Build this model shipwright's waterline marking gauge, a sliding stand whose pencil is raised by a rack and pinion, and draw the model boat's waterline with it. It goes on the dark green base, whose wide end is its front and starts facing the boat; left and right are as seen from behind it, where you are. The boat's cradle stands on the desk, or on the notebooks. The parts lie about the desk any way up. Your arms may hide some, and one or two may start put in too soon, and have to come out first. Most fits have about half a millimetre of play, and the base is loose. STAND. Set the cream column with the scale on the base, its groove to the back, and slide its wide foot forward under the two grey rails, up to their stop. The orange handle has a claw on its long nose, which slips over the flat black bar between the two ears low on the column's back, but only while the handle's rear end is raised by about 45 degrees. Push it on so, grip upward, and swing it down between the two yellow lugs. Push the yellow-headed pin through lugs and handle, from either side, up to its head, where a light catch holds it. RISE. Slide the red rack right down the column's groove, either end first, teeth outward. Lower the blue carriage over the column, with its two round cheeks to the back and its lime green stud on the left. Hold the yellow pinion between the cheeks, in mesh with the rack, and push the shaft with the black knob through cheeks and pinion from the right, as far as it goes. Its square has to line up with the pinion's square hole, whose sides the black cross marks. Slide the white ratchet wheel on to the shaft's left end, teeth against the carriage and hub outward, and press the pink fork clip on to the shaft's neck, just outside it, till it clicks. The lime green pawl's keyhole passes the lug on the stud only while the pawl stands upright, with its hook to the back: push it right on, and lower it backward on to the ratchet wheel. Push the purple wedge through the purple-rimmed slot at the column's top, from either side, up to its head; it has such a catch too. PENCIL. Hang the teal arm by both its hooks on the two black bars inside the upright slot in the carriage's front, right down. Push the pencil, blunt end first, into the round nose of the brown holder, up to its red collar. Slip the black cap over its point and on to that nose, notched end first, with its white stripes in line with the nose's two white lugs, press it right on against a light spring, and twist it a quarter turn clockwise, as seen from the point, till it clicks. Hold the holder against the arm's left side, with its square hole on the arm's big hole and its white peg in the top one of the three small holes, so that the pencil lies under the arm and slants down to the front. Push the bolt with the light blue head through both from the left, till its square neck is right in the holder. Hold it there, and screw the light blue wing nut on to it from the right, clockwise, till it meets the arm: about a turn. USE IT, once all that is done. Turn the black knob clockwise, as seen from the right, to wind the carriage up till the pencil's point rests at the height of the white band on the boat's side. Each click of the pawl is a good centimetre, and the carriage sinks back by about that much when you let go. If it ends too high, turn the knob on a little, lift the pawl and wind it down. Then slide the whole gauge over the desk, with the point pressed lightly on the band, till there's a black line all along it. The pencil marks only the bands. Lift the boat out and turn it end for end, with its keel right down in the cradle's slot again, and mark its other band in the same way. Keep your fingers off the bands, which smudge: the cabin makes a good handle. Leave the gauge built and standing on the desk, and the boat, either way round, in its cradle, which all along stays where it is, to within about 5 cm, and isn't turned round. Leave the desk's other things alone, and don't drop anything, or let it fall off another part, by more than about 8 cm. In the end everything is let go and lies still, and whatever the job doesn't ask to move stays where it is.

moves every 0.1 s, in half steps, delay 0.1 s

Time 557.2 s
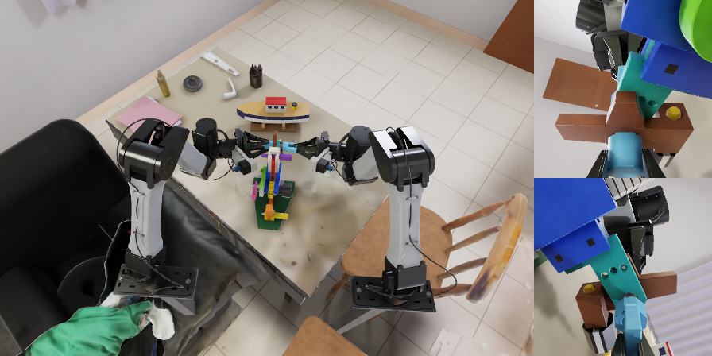C558 R515692391401499512507413548010 L498692393599507515498595470024

R501502496440500508491
R501502496457500506491
R503502496473500504491
R503504496486500502491
